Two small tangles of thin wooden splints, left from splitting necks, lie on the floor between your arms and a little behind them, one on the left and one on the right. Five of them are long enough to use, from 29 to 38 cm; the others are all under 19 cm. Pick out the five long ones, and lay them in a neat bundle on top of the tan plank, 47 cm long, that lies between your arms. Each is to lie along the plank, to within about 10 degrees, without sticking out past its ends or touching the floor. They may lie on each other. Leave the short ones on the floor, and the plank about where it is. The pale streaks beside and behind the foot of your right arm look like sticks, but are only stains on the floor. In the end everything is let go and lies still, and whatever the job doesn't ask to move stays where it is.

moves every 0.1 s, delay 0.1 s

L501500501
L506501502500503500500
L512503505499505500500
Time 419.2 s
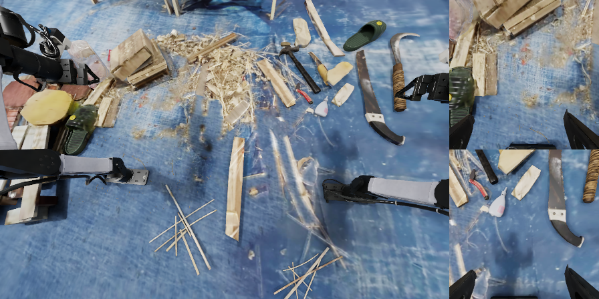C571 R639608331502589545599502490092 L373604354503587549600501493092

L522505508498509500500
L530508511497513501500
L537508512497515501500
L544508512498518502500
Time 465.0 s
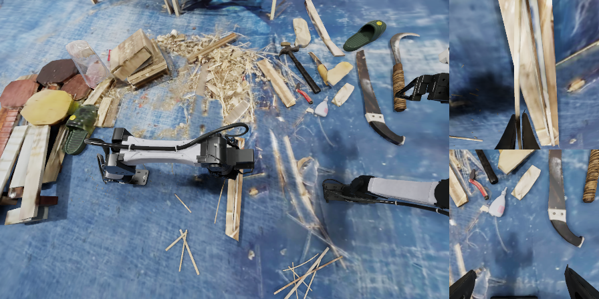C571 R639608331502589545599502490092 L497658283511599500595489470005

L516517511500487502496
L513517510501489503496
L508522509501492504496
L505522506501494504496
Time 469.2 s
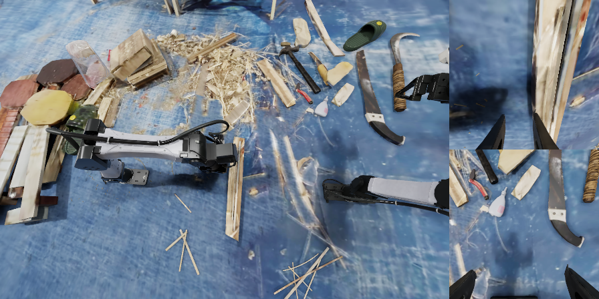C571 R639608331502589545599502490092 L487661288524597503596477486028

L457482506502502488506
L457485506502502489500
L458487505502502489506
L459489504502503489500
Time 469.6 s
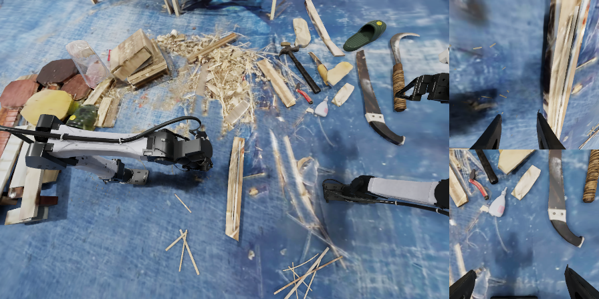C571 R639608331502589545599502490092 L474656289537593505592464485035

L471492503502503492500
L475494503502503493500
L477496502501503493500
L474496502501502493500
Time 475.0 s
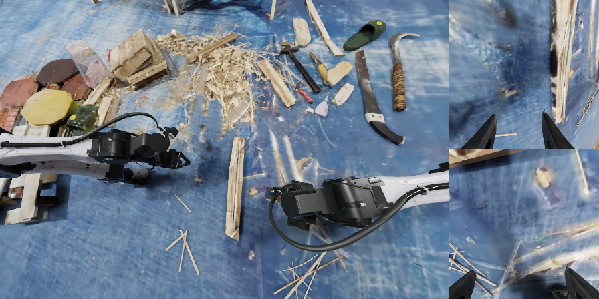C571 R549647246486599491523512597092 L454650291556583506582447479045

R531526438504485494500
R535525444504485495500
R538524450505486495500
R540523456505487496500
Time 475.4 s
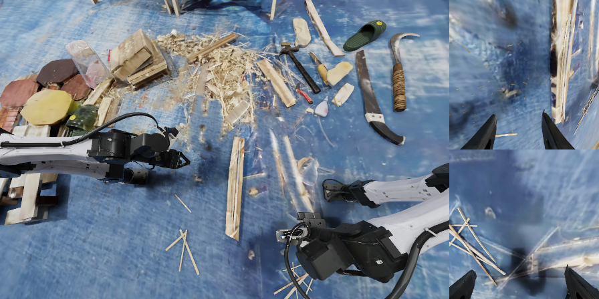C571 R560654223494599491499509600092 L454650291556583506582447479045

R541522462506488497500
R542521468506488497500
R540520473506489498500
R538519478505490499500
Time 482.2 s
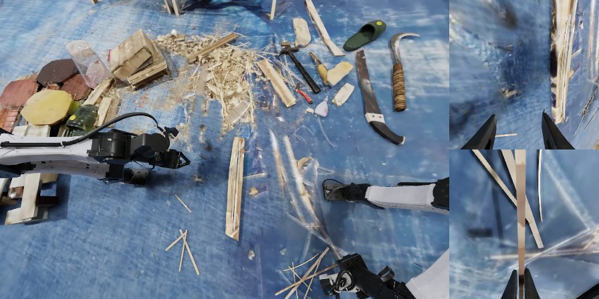C571 R593667202502600505464496593006 L454650291556583506582447479045

R496486494495502502495
R498491497497501501495
R500496499
R500499499
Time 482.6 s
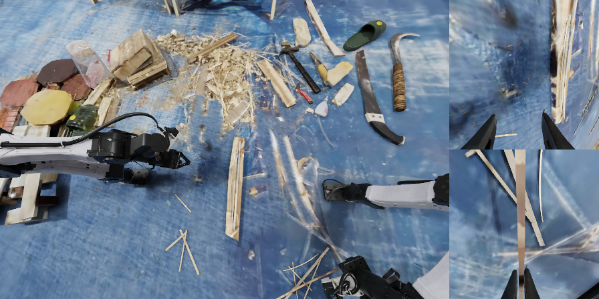C571 R592663200501600501466499594006 L454650291556583506582447479045

hold
hold
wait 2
R489501506500507500495
R477500512499515500495
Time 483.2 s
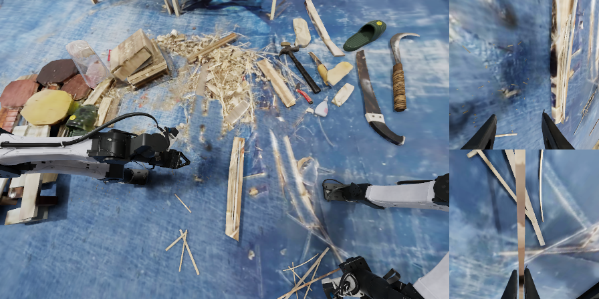C571 R592663200501600500466500594006 L454650291556583506582447479045

R468500516499521501495
R466500517498523501495
R466499517498523501495
R465499516498524502495
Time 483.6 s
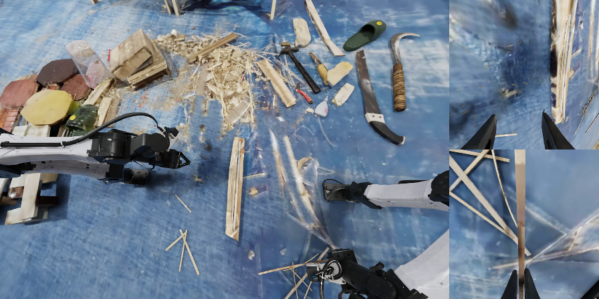C571 R582663206501600500489500599006 L454650291556583506582447479045

R464499514497524502495
R463500514498524502495
R463502515498524502495
R463505515499524501495
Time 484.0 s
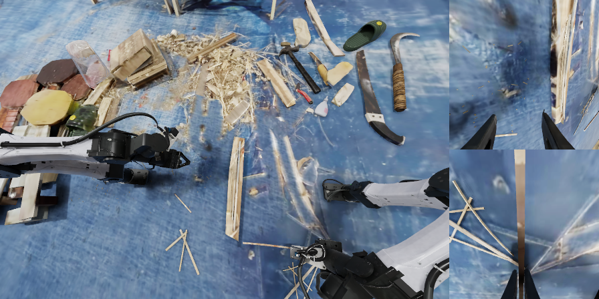C571 R569661212498600497516504599006 L454650291556583506582447479045

R463506516500524501495
R463505516500525501495
R462505516500525502495
R462505517500525502495
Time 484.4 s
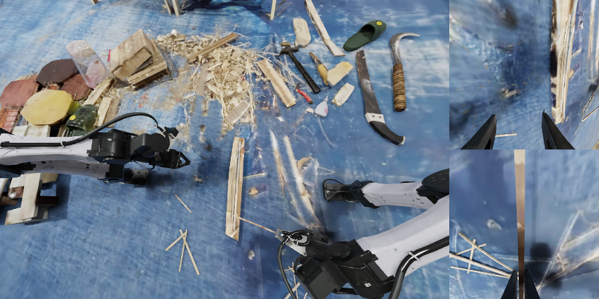C571 R555661219495600495545506589006 L454650291556583506582447479045

R462506517501525502495
R461506518501525502495
R461506519502526502495
R461506520502526502495
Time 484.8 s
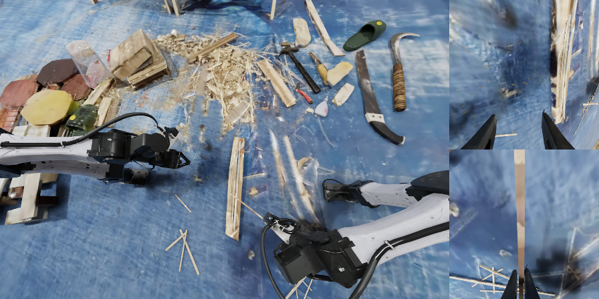C571 R543660224492600495567509573006 L454650291556583506582447479045

R461507520502526502495
R462508521503526501495
R463508521503526501495
R463508522503527501495
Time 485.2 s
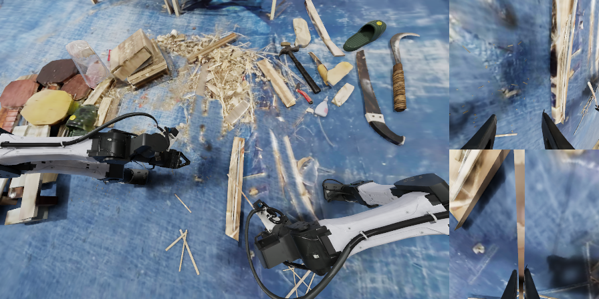C571 R530660229488599497583512555006 L454650291556583506582447479045

R464508523504527500495
R464509523504527500495
R464509523504527500495
R465510523504527500495
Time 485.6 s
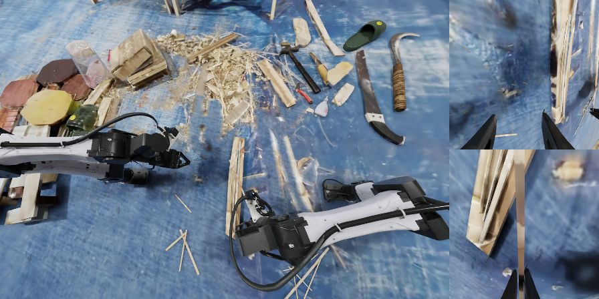C571 R517659235485599501594514531006 L454650291556583506582447479045

R464510523504527501495
R465510522505527500495
R477511517504520499495
R479516515504517499495
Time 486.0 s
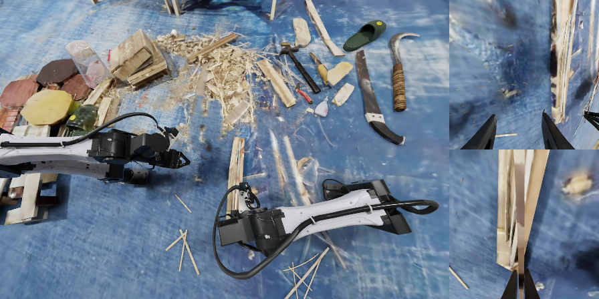C571 R505658241485599506599515505006 L454650291556583506582447479045

R482518514504515498495
R485519512504512498495
R491525510504509496495
R496525508504506495495
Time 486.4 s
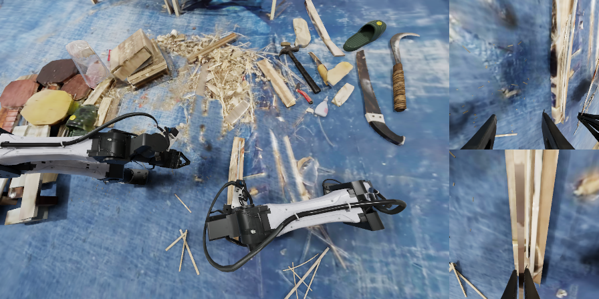C571 R499660244486599508598515490006 L454650291556583506582447479045

R497526506503505495495
R498523506503503495495
R500522505503502496495
R500521504503501496495
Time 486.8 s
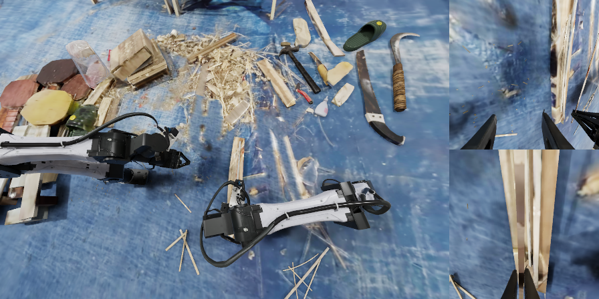C571 R498664245489599509598512486006 L454650291556583506582447479045

R502523504503501495495
R502525504503501495495
R501525504503500495495
R502520504503500496495
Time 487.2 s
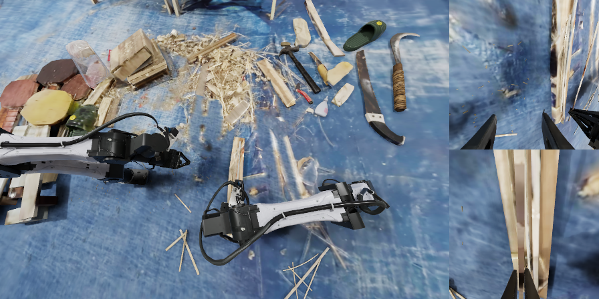C571 R498666245491599509598511485006 L454650291556583506582447479045

R501518503503500496495
R501516503503500497495
R501516503502500497495
R502515504503500497495
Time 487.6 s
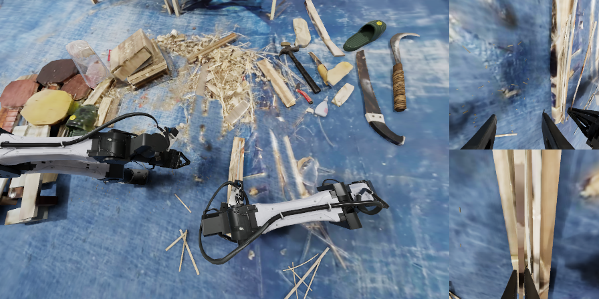C571 R498667245491599509598510485006 L454650291556583506582447479045

R503515504503500496495
R503514503502500497495
R501510503
R502504502
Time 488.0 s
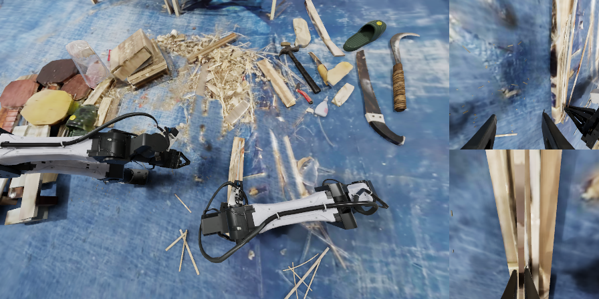C571 R499670245493599511599508485006 L454650291556583506582447479045

R501503502
R501502501
hold
hold
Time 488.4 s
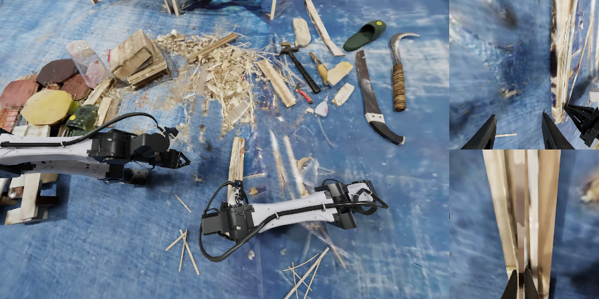C571 R499671246494599511599508485006 L454650291556583506582447479045

hold
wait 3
R500500500497500499495
R500500500493500499495
R499501499489500499495
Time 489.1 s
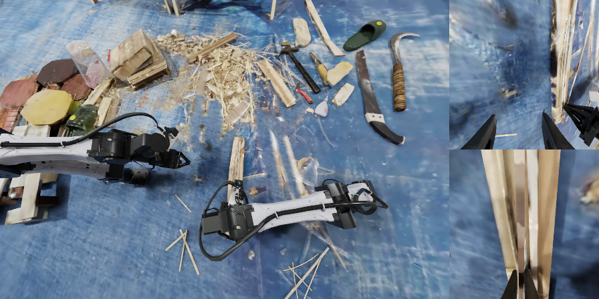C571 R499671246494599511599507484006 L454650291556583506582447479045

R500501497487499498495
R501500494489498499495
R501500492493497499495
R501499491495497499495
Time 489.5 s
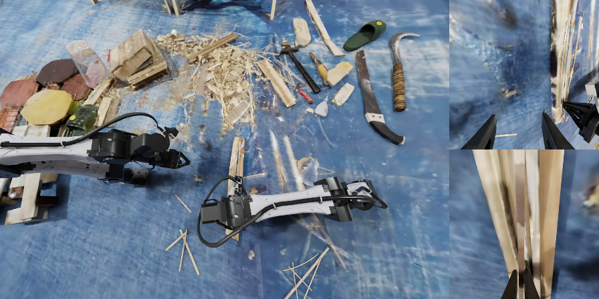C571 R499672248496600503598505482006 L454650291556583506582447479045

R501497492496497500495
R500497493497497500495
R501497494497498500495
R500497495
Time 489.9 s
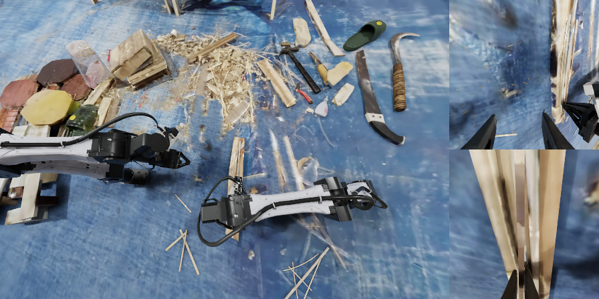C571 R499672247496600500598504483006 L454650291556583506582447479045

R500497496
R500497497
R499497498
R499498499
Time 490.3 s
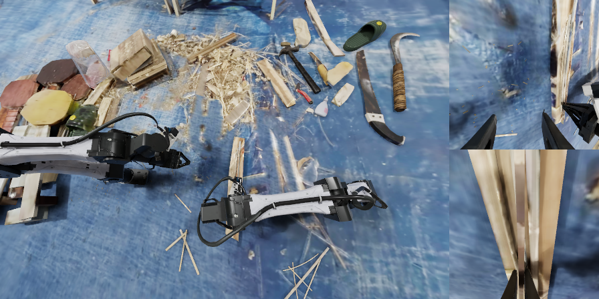C571 R499672246496600498599503483006 L454650291556583506582447479045

R499497500
R499498500
R499498500
R499498500
R499498500
R499498500
R499498500
R499498500
R499498500
R499498501501500500514
R499498500501500501513
R494486500500500504509
R492476500500500506500
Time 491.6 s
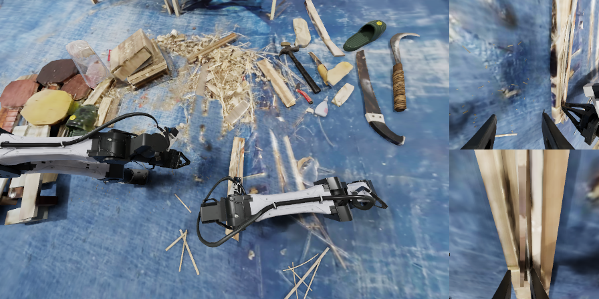C571 R498671246495600498599504483018 L454650291556583506582447479045

R493466499500499508500
R497462497501497508500
R506469492501491505500
R511477485501485503500
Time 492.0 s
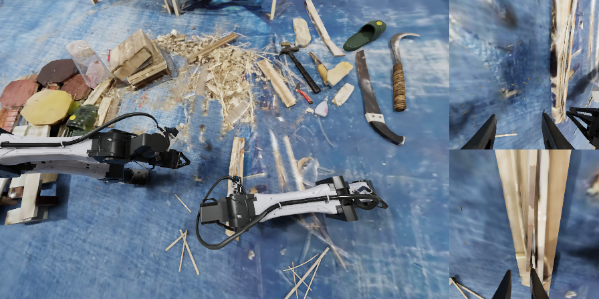C571 R497665246490599498598509484018 L454650291556583506582447479045

R520492478502479499500
R527506475503475495500
R527510473502473495500
R523506472501471497500
